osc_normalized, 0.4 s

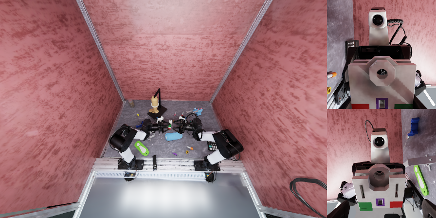R 266 -43 184, 14 99 -5, -10 -4 -99, 87. L 254 4 189, 8 -100 2, 9 3 100, 63. Camera -130 52 873, 64 0 -77, 1 -100 1

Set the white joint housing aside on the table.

[0.012, 0.064, -0.004, 0.004, -0.001, -0.004, -0.87, -0.001, 0.000, 0.004, -0.002, -0.004, 0.000, 0.53]
